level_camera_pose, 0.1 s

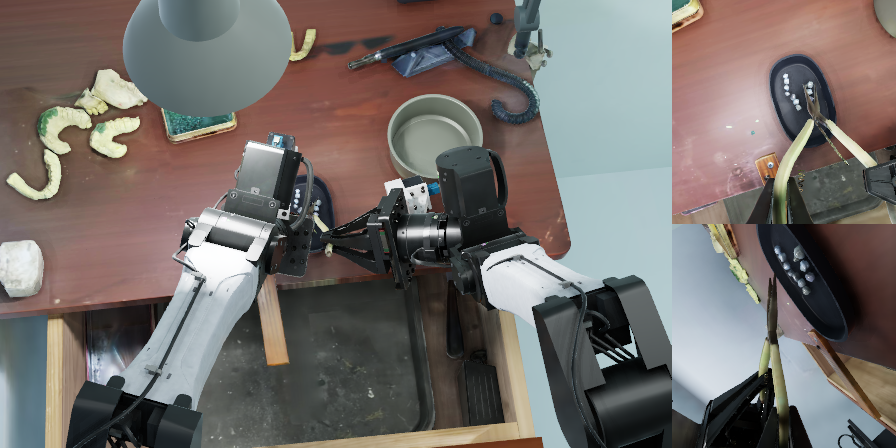R -4 1037 413, -93 35 12, 22 79 -57, 8. L -72 1034 417, 7 91 41, 98 1 -20, 10. Camera 1119, 0 92 39, 100 0 0
R499759353407535512522579443008 L482758354507591541598501480010

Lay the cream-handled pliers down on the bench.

R500761353408536513522578442000 L483761354509592538598499478000
